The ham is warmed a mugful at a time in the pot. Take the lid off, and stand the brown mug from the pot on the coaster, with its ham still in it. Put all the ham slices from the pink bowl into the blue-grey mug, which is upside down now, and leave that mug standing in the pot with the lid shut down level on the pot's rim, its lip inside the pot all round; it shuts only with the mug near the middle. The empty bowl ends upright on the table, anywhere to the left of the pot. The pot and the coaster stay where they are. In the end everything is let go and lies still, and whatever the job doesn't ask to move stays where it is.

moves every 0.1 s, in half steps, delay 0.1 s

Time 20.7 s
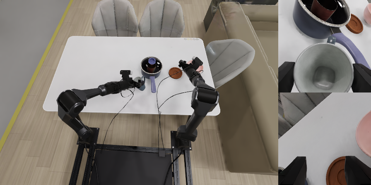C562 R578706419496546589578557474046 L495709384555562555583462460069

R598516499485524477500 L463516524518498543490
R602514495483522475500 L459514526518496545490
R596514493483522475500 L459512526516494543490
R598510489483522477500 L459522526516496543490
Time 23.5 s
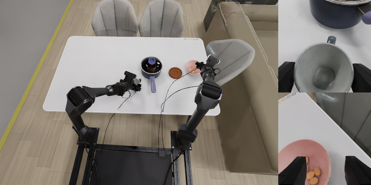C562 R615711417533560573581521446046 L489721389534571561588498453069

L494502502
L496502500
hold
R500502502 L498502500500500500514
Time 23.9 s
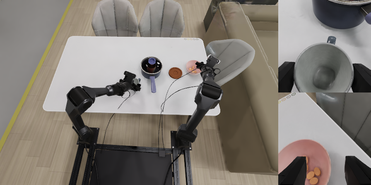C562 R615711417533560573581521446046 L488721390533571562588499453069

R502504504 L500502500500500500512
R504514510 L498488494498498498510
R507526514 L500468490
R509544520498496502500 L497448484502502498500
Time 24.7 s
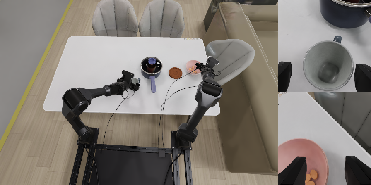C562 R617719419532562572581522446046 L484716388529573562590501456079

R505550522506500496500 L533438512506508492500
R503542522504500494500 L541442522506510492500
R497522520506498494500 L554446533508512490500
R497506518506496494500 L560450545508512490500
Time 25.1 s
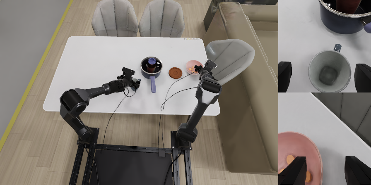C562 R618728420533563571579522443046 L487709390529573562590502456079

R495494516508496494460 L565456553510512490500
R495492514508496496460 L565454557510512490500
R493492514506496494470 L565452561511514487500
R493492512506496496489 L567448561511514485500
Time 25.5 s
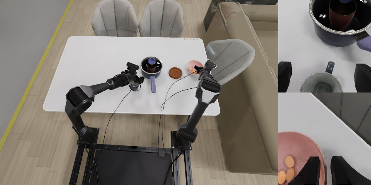C562 R618728421533562571580522444007 L494707397531573561588502453079

R493494512506496494494 L567444563513516485500
R495494512506496496494 L567440563517516483500
R496494510504496496494 L567434563519516481500
R496494506 L567430565521514481500
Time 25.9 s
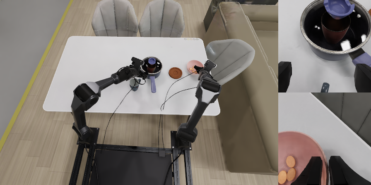C562 R618728422533560573581522445007 L501706406535572560586502448079

R498466502 L565426565521516479500
R498436500 L563424563523516479500
R500434500 L552426550521512479500
R500418500 L548422548523510479500
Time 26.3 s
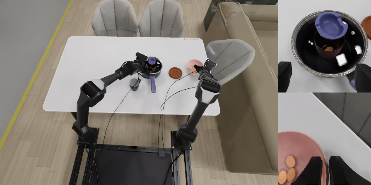C562 R618722422533560573581521446007 L508705413540571558582501443079

R500420498 L546418546525510479500
R498424494 L544414546525510477500
R500438494 L536416538525508479500
R500448494 L532416534523506479500
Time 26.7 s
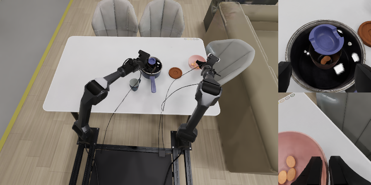C562 R618711423533559573582521446007 L512704417543570558579501439079

R500456496 L530416531523506477500
R498460496 L528414531523506477500
R498462496 L525414529523504477500
R500466496 L523412529525504479500
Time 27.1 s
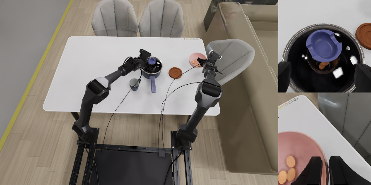C562 R617707422533560573582521446007 L514704419545569557578501437079

R500468498 L521412527525502479500
R500470498 L521412527523502479500
R500470496 L521412527523502477500
R500472496 L521412527523502477500
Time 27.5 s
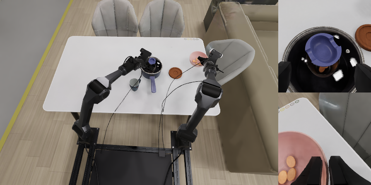C562 R617704422532560573582521446007 L515703420546569557577501436079

R500478496 L519414525523502477500
R500482498 L519414523523500477500
R500486498 L517412521523500479500
R502488498 L517412523523500479500
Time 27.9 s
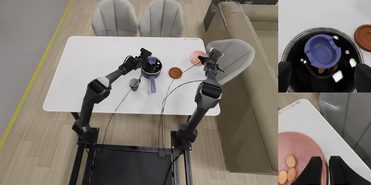C562 R617702422532560573582521446007 L515704420547568556576501436079

R502488498 L517412523523500479500
R500488498 L515422519521500479500
R502488498 L513434515519500483500
R502492498 L511448513515500487500
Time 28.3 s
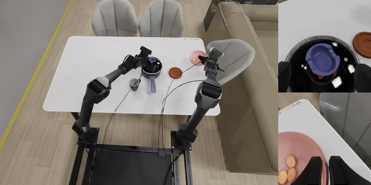C562 R617701422532560573582521447007 L517697422550563560577499436079

L508470508510500492500
L504486504506500496500
L502494502
hold
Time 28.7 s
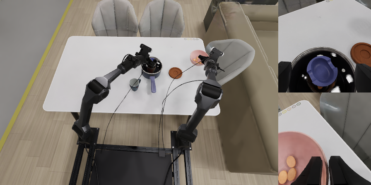C562 R617701422532560573582521447007 L518693423552558562577499436079

hold
L500506500
L500504500
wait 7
L500504502
L502506504
L504516508
L509528514
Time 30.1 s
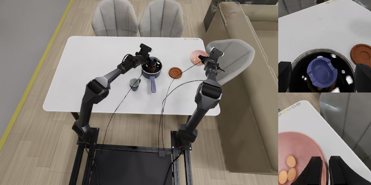C562 R617701422533560573582521446007 L518693423553558562577499436079

L513542519
L515552523
L515556523
L515556523
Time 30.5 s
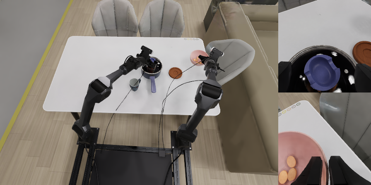C562 R617701422533560573582521446007 L520702426552559562577499436079

L513546521
L511536519
L507520514
L504506510
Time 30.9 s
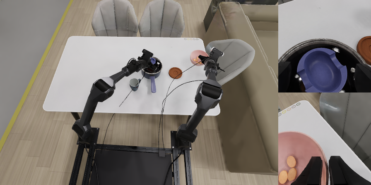C562 R617701422533560573582521446007 L521710428552559561577499436079

L502496508
L500494508
L500494506
L500494506
L500494506504500500488
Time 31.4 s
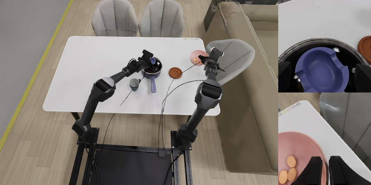C562 R617701422533560573582521446007 L522711428552559562577499436079

L500494506502500500488
L500496504502500500494
hold
hold
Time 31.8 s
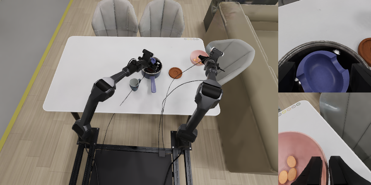C562 R617701422533560573582521446007 L522710429552558562577500436068

hold
L500502500500500500460
L500500498500500500460
L500502500500500500460
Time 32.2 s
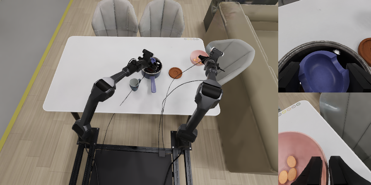C562 R617701422533560573582521446007 L522710429552558563577500436052

L500502498500500500460
L500500498500500500460
L500502498500500500460
R476482509498492494494
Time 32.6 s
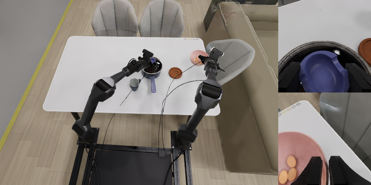C562 R617701422533560573582521446007 L522710429552558563577500436052

R455464518494482490494
R435450525489474485494 L500490498
R421444530489468481494 L500478498
R423450526489470481494 L500470498
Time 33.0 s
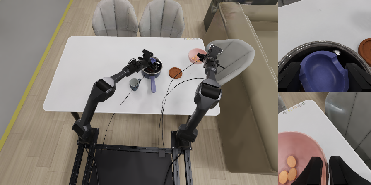C562 R611694425528561574587516454007 L522710429553557563577500436052

R425454524489468481494 L498458498
R423456522489468481494 L500448498
R429460519489470481494 L500442498
R425460518491470480494 L498432502504500496490
